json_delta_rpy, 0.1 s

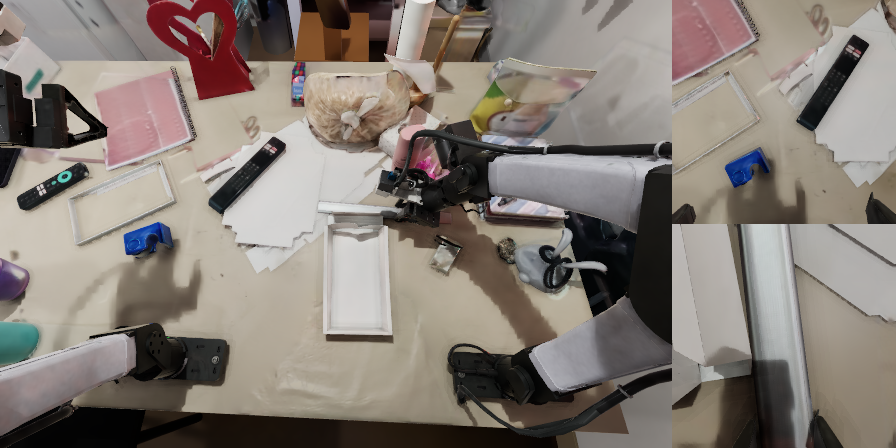R 316 -128 14, 7 50 -86, 99 -16 -2, 30. L 274 349 318, 46 -2 -89, -2 -100 1, 92. Camera 57 -10 580, 37 4 -93, 5 -100 -2

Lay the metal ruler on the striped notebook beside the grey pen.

{"right": {"position": {"x": 7.4, "y": 4.8, "z": 14.6}, "rotation": {"roll": 0.2, "pitch": -0.3, "yaw": 0.1}, "grip": 0.22}}
